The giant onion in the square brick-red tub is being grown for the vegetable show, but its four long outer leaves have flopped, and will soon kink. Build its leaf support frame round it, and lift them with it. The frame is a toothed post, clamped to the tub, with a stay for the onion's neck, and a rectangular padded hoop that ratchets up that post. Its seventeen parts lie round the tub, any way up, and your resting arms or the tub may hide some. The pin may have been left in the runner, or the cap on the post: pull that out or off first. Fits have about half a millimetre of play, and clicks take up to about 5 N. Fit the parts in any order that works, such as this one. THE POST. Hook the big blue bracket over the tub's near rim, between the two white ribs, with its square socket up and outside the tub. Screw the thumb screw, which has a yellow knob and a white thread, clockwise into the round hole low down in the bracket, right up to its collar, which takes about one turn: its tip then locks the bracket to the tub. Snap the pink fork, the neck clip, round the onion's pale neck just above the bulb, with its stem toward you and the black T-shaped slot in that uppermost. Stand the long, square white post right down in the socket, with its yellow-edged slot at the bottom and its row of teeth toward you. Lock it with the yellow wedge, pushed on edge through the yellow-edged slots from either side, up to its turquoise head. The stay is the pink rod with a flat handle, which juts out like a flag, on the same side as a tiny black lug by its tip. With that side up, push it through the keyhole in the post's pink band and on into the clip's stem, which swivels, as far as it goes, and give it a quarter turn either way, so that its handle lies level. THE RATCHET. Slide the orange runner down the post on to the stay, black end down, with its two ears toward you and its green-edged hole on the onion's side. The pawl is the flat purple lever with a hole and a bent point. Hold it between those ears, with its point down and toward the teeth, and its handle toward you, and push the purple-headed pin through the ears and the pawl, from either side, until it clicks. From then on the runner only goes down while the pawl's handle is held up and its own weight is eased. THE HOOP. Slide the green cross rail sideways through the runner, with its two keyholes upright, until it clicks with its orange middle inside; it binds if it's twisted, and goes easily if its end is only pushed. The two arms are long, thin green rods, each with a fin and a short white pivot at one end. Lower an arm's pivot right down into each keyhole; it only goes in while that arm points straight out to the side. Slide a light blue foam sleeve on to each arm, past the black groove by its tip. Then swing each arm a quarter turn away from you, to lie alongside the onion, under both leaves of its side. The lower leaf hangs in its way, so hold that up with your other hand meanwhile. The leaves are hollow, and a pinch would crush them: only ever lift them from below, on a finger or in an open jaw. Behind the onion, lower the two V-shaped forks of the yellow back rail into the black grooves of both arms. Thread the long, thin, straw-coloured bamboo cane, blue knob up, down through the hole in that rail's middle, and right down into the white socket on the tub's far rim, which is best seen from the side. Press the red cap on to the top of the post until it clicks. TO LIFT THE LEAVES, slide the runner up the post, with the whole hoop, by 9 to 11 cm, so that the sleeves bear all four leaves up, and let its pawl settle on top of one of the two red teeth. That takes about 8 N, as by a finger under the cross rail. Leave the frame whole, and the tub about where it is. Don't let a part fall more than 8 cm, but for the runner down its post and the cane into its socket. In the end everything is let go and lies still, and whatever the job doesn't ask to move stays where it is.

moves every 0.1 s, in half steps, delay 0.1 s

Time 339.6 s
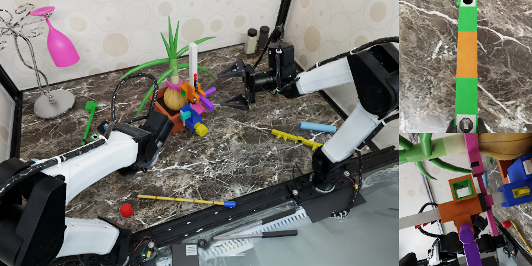C551 R515632401402512485515597482094 L445656356453577544566497575018

L505474515496562505490
L511474518497564503490
L514474520497566503490
L516474520497566501490
L520472522500568500490
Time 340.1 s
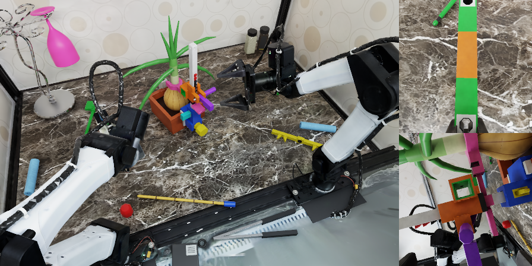C551 R515632401402512485515597482094 L442649356468577555587501550018

L521468524502570501490
L524462528504572499490
L529454531508572496490
L531446534510570495490
L531446532512568496490
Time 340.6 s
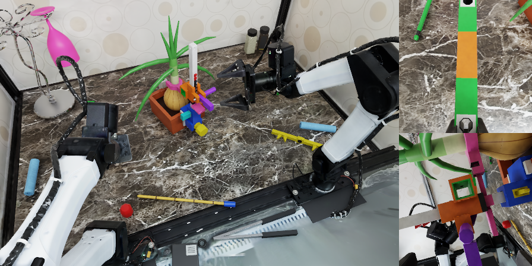C551 R515632401402512485515597482094 L441645357487580559598502519018

L533450528512566496490
L532456524510562497490
L532458524510560495490
L530458523510558495490
L529460525510556495490
